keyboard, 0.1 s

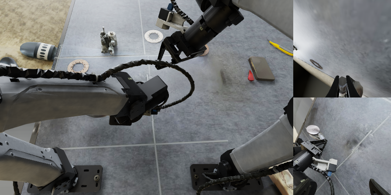R 68 362 322, -55 83 -6, 62 46 63, 93. L -92 501 254, -33 82 47, -7 47 -88, 13. Camera 554, 1 87 50, 100 -1 0

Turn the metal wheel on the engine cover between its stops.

R> a12 f7 s1 k1 q3 j1 L> d3 s3 e3 j1 x13
